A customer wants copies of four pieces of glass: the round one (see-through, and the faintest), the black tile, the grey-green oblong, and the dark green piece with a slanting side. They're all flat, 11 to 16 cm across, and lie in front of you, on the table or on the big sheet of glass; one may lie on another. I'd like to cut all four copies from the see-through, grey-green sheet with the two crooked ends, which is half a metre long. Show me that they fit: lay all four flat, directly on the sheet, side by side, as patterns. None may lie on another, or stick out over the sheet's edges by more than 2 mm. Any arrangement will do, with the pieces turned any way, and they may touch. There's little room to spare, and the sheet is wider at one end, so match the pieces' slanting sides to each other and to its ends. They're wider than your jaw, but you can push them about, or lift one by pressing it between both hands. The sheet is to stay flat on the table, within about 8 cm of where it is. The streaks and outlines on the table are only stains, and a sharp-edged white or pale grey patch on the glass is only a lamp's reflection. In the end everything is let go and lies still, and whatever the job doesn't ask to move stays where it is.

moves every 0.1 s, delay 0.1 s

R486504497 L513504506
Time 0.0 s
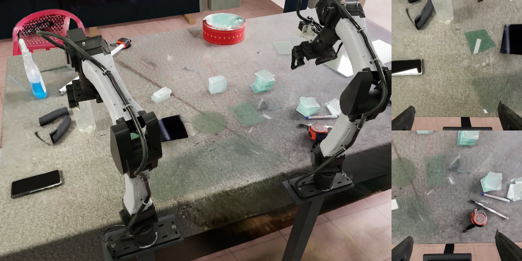C540 R591647506484589544595501532092 L427647451482588545594502534092

R472508495499500500500 L526508513499500499500
R465509493498501501500 L533510516499500498500
R465507493499503501500 L534509516500497498500
R466508494500505501500 L533509515500496498500
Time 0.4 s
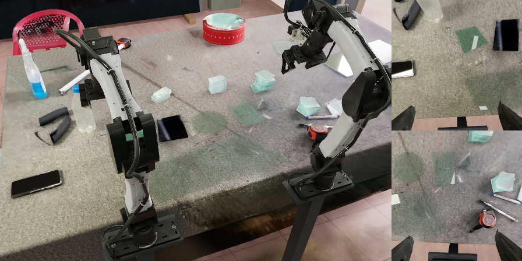C540 R581650504482590540593502537092 L436650455486589544596501529092

R467508495500505501500 L532510515500495498500
R467509495499506500500 L532510515500494498500
R465510497499506500500 L533512517499494497500
R465512498498506500500 L531513518499494497500
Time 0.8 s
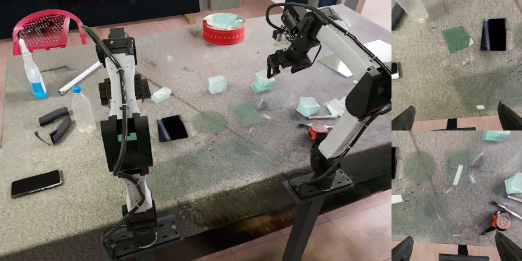C540 R569653501481590538592503538092 L448652460488589544596500528092

R465512497498506500500 L531514518498494498500
R465511497499506501500 L532514518498495498500
R467509498500505501500 L530512517499495498500
R478505500501506501500 L520507513501495499500
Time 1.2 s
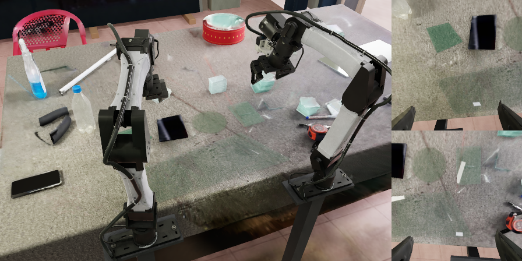C540 R556658499482592535592504538092 L460657466490591540596498528092

R481504500501505501500 L516504511501495499500
R482501501501504501500 L515503511501496499500
R481501500501503501500 L516503512501497499500
R482500502502503501500 L514500512502497499500
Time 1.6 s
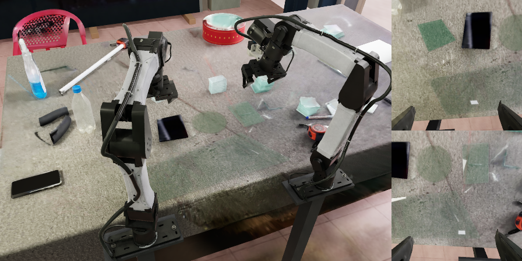C540 R550661497483593533593504536092 L466660468490592538596498530092

R484495503503503502500 L511497511503497499500
R486493504504503503500 L510495511504498500500
R486492504504502503500 L509496510504498500500
R487492503504502503500 L509496510503498500500
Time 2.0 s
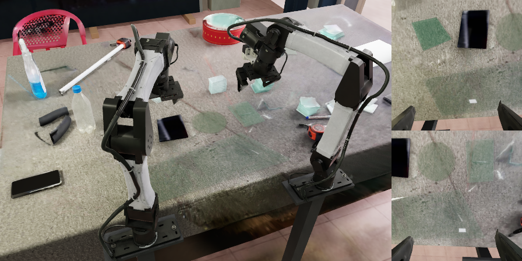C540 R546663496484593532593504535092 L470662470491592537595497530092

R486493504503502502500 L509496510503498500500
R487492504503502502500 L508496509503499500500
R490491505504502502500 L505495507503499500500
R493491504504501503500 L503494507504499500500
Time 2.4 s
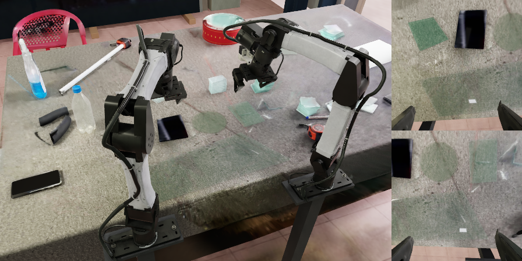C540 R544664496484594531594504535092 L472662471491592537595497530092

R495490504504501503500 L502494507504499500500
R495490504504501503500 L502494506503499500500
R495490504504501502500 L502494505
R496490504504501502500 L502495504
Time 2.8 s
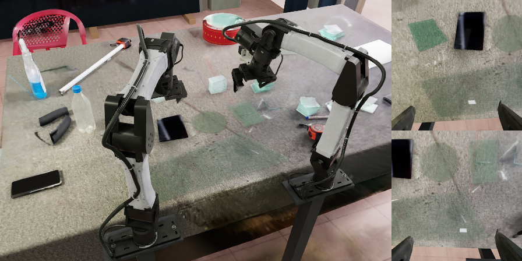C540 R543664496484594532594504535092 L473662472491592538595497531092

R496491503503501502500 L501498502
R497495502 L500499502
R498497502
hold
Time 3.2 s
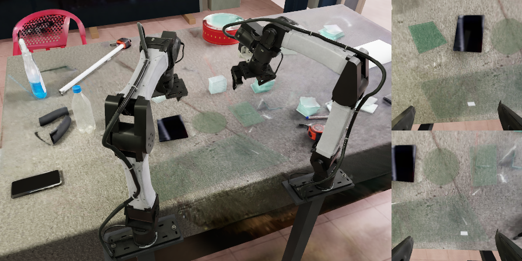C540 R542661497483592534594505534092 L473661472490591540595496531092

hold
hold
hold
hold
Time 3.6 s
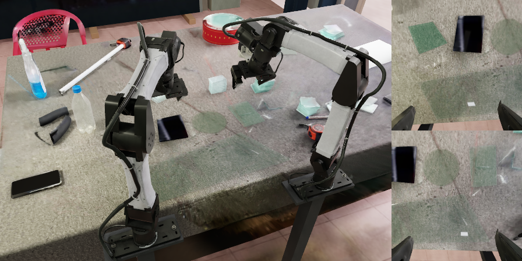C540 R542661497483592535594505534092 L473661473490591540595496531092

hold
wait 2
R497507510496498502460 L508507511499500496460
R494514520492496504460 L516514522497499491460
R492521526488494505460 L522521528495499488460
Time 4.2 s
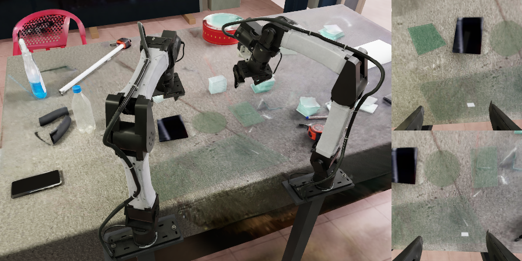C540 R541662499482592534594506534061 L474661475491591540595496532062

R494517516490493504478 L518518518495500489477
R492519512490492505490 L518518516496500488489
R491520513490491506500 L519519519497500487500
R491527518489491506500 L521526523496500486500
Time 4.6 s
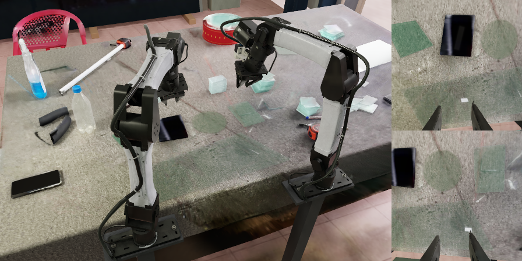C540 R540668507479594526593512535031 L479668483499593537594489532031

R493523512490492505500 L516524515495500489500
R493523509491492506500 L514524514495499489500
R492524511491492507500 L514525516497499489500
R493531514489492506500 L515532520496499488500
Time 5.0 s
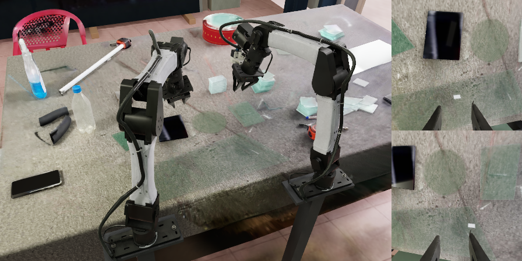C540 R538676513474595517591518537030 L485676490508593535593481532031

R496528508490493504500 L511528511494499490500
R494527508491493505500 L510531509493499490500
R493525510492493507500 L511532513494499489500
R494532513490493507500 L513538516494499488500
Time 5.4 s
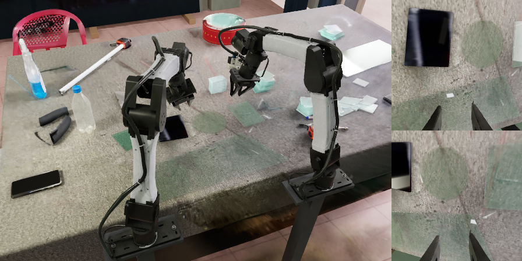C540 R536686518471595508589524539030 L490684497515593534591474532031

R496526509492494506500 L509532509493499491500
R495524509492494506500 L509531508493499491500
R493524510493494507500 L511530512495499490500
R493531513491494507500 L512535517495499489500
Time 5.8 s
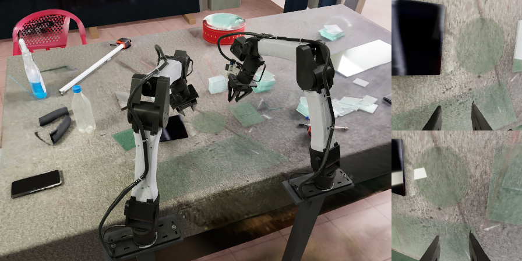C540 R535695522468595500587529540030 L494694503521593530589469534031

R496526508492495506500 L509528511495499491500
R496525508493495507500 L508526512495499490500
R494524510494495508500 L510525515497499490500
R494527512493495507500 L510528517497499490500
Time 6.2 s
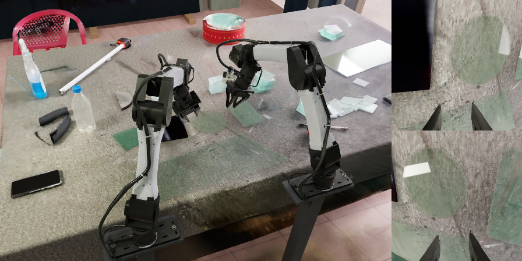C540 R534705526465594493585535540030 L497704508528592527586464535031

R497526508492495506500 L508528511495499491500
R495521506494496505500 L504523509496499493500
R494514505497497505500 L501516509497499494500
R494510503498498505500 L498511508498498496500
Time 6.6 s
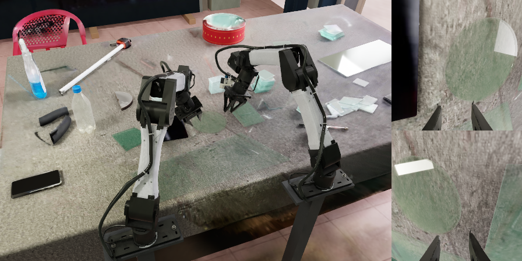C540 R532714530464592487583538540030 L500713512532591525584461537031

R494510503498499504500 L497510507498498496500
R494509502497499503500 L497510505498499497500
R494509501497499503500 L497510505497499497500
R496507500497500503500 L497508503498499497500
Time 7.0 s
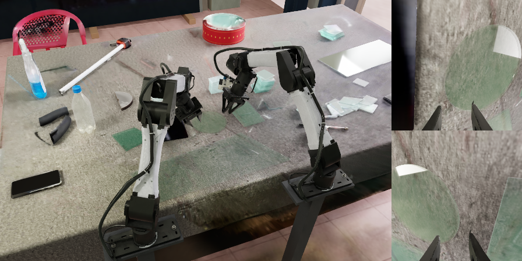C540 R531717532463592488583539540030 L500716515533591525584460538031

R497507500497500503500 L497508502497499497500
R496507500497500503500 L497509502497499497500
R496507500497500503500 L497509502497499497500
R497506499497500503500 L496509499497499497500
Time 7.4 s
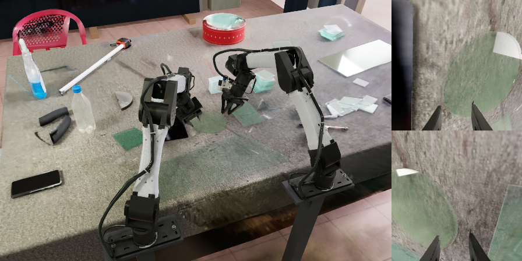C540 R530719533463592488583539540030 L500718517532591525583460538031

R497505499497500503500 L496507499497499497500
R497504499497500503500 L497505499497499497500
R497503498497500503500 L497505499497499497500
R497503497497500503500 L497504498497499497500
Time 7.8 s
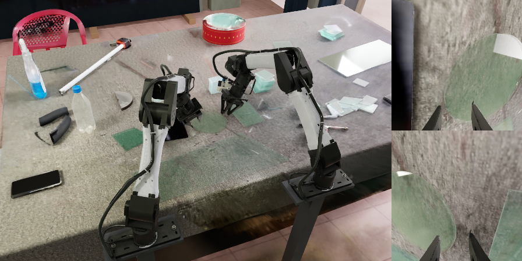C540 R530720533463592488583539540030 L500719517532591524583460538031

R498502497497500503500 L497504497497499497500
R498502497497500503500 L497504497497499497500
R498502497497500503500 L497504497498500498500
R498502497497500502500 L499503497
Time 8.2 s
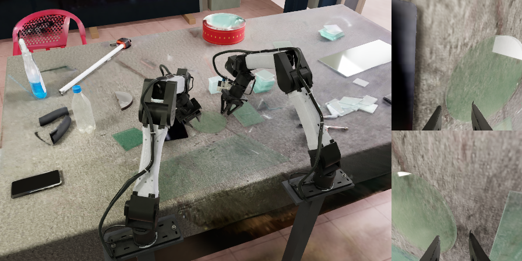C540 R530720533462592487583539540030 L500719517534591524582459539031

R499502497 L500502497
L501502498
L500502498
L500502498
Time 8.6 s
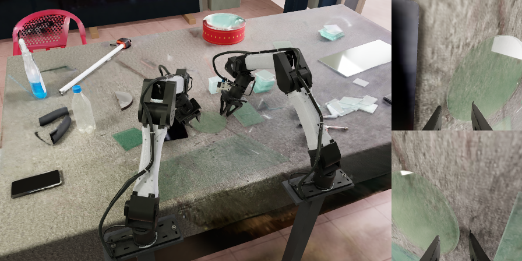C540 R529720533461591485582542540030 L500719517535591523582459540031

L500502498
L500502498
L500502498
L500502498
L500502498
L500502498
L500502499
hold
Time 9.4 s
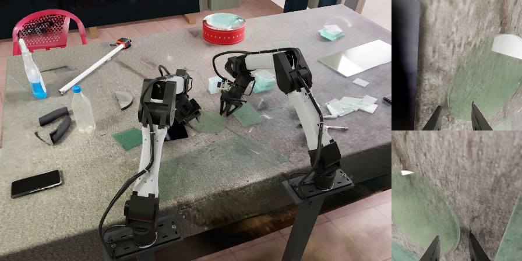C540 R529720533461591485582542540030 L499720517535591523582459540031

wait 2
R501501500
R501503500 L500502500
R501503500
R500502500
R500502499
R500502500
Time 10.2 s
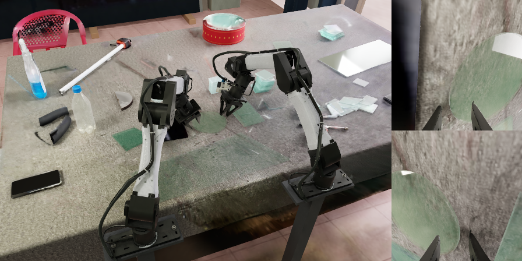C540 R529720533461591485582542540030 L499720516535591522582459540031

R501502500
R501502500
R501502500
R500502499
R500502499
R501502499
R501502500
R501502500
R501502499
R497504497500499499500 L503501502
R494506495501498498500 L506502503502501501500
R494505496 L507501504
R493504494501497499500 L507501503
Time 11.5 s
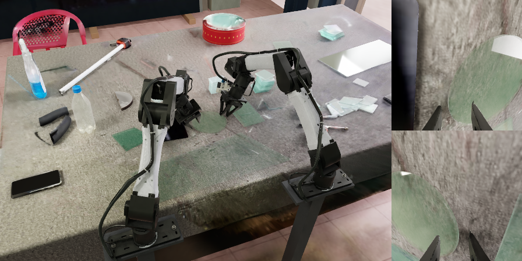C540 R529721533461591486582542540030 L500720517535591524582458539031

R491504491500497499500 L510501499501502500500
R488504489500496499500 L514501498
R487503487499496499500 L516501497500503500500
R487503486499496500500 L516500495499503499500
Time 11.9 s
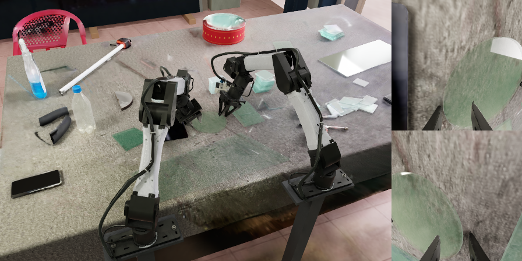C540 R527721532461591486581541542030 L501720518535590525582458538031

R490502489498497501500 L515500496499503498500
R490501489497497502500 L515499496499503497500
R487491490499497504500 L518487500502503496500
R483482491500496506500 L520475503504504495500
R480473491500496508500 L522464506506504494500
R477464492501496510500 L525452509509505492500
R474454490502495511500 L526442509511505491500
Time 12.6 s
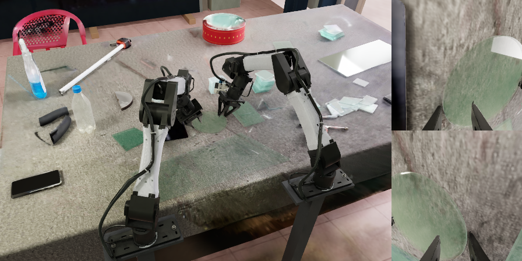C540 R527721532461591486581541542030 L501720518535590525583458538031

R471444489503495512500 L527433509512505491500
R470446491503495513500 L527434509512505491500
R468444487504495513500 L525436504511505491500
R467444481503494513500 L522441498509505490500
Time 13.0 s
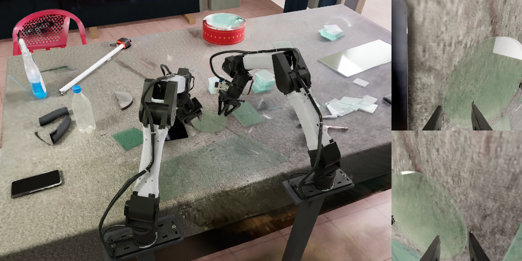C540 R527719531462591485581541542030 L501718517534591524583459538031

R464450469501494512500 L517444489509505490500
R462457458500494512500 L512448482509505490500
R460463450499495512500 L507454477509505490500
R459467447498496511500 L505458476509505490500
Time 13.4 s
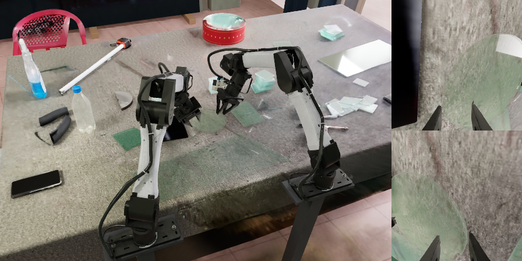C540 R524715526461591486580541544030 L499714511534591524583459538031

R459467445497496511500 L504460473509505490500
R459467444498496511500 L503461472510506490500
R459466443498496512500 L503461471510506490500
R460466443498497511500 L502462471510506489500
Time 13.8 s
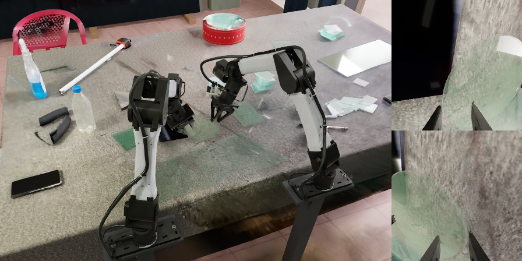C540 R518715514461591486579541545030 L492715500533591524583460539031

R466466455497497511500 L509463483509506489500
R467467455497497511500 L508465483509506489500
R465468453497497511500 L507467479509506489500
R467467455497496511500 L509468481509506489500
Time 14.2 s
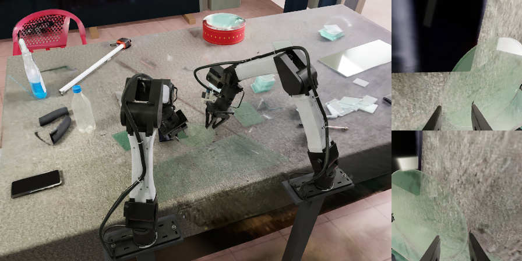C540 R512715503461591485580541544030 L486714490533591524583460539031

R466466454498497511500 L507468481509505489500
R466466453498498512500 L506470479510506489500
R468466456498497512500 L508470481509506489500
R468465454498497511500 L507471481509506489500
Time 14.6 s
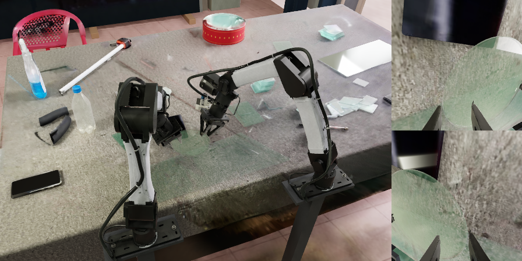C540 R507715493461591485579541545030 L481714479533591524583460539031

R467465453498497511500 L506472478509506489500
R468466456498497511500 L507473481508506489500
R468465455497497511500 L506474480508506490500
R468465452497498512500 L505476477508506489500
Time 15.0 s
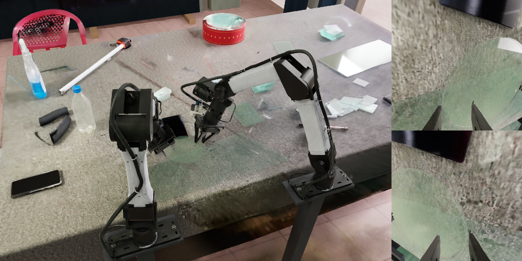C540 R502714483461591486579541545030 L476714470533591524583460539031

R470465456497497512500 L507476480508505489500
R470464454497497511500 L506477479508505489500
R468464453497498511500 L505478477508506489500
R471464460498497512500 L508479483508506489500
